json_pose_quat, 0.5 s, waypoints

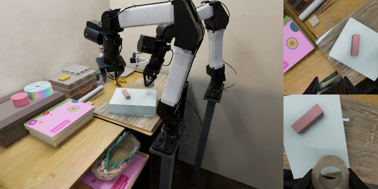R 226 85 124, 27 12 -95, 40 -92 0, 59. L 283 271 187, 28 -11 -95, -43 -90 -2, 46. Camera -251 718 489, 55 -68 -48, -77 -63 0
{"right": {"position": [0.226, 0.085, 0.124], "rotation": [0.033, -0.967, -0.203, -0.147], "gripper": 0.059}, "left": {"position": [0.283, 0.271, 0.187], "rotation": [0.024, 0.963, -0.220, 0.152], "gripper": 0.046}}

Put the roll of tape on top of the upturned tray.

{"right": {"position": [0.221, 0.116, 0.084], "rotation": [0.024, -0.969, -0.195, -0.147], "gripper": 0.018}, "left": {"position": [0.273, 0.284, 0.206], "rotation": [0.042, 0.960, -0.237, 0.145], "gripper": 0.047}}
